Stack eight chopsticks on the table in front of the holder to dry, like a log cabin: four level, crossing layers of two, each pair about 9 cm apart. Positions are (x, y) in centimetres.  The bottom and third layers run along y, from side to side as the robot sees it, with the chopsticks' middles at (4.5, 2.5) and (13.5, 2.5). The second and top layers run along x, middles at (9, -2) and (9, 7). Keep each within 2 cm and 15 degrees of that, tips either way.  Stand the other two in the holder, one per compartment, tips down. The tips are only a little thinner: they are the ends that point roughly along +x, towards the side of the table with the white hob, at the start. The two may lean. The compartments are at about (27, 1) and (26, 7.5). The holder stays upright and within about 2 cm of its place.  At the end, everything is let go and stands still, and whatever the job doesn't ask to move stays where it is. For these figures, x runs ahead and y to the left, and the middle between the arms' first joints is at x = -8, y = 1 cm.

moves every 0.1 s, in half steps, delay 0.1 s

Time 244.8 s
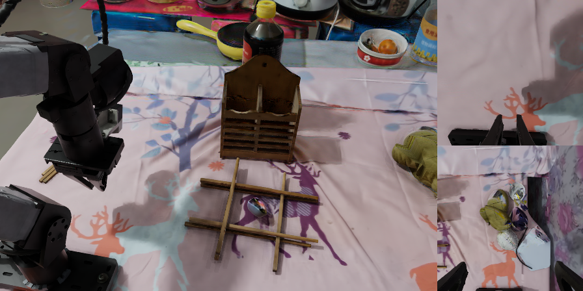C543 R610565363508590543598500482093 L441623358496600508598506480017

L369508563510550510500
L373512560503552504500
L372518556493552497500
L398528551497548492500
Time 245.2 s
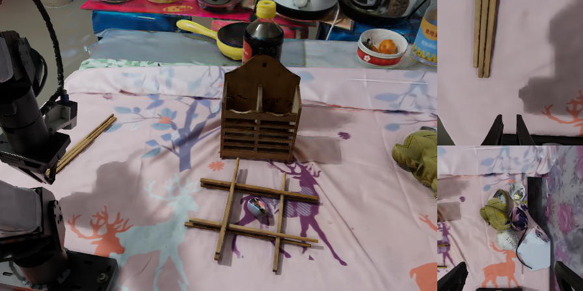C543 R610565363508590543598500482093 L418625362494600502595506471017

L421540547500542490500
L460542536509534492500
L478536535511524496500
L488526533516516499500
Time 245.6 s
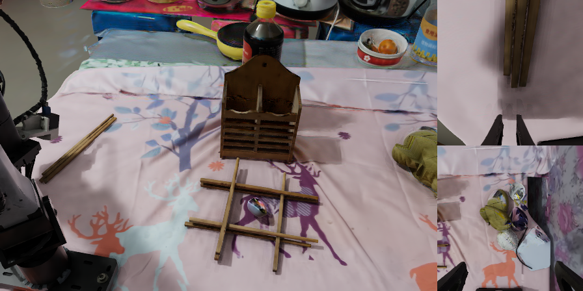C543 R610565363508590543598500482093 L409633365500600496590498457017

L496524523512510500500
L501518514510506498500
L502512512508504499500
L502506512508502499500
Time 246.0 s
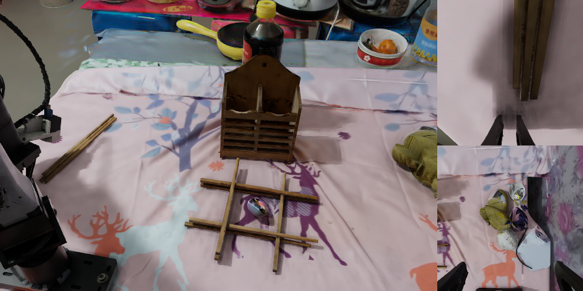C543 R610565363508590543598500482093 L408635367499600498589500454017

L504506509508502497500
L505506507506500497500
L505506507506500497500
L505504505
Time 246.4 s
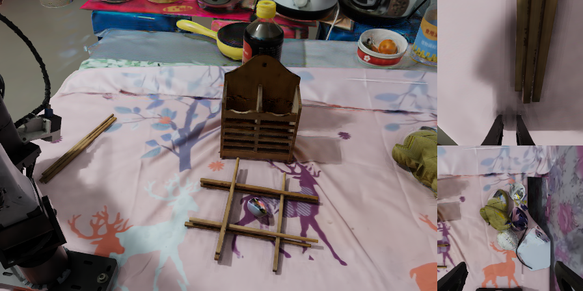C543 R610565363508590543598500482093 L408635367499600499589501454017

L503502506
L501502504
hold
hold
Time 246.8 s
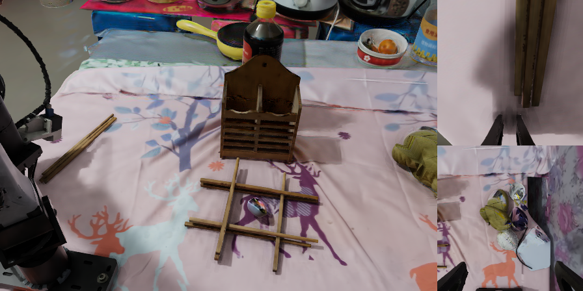C543 R610565363508590543598500482093 L408636368500600501589501454017

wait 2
L503500495
L507500495
L508500499
L505496507
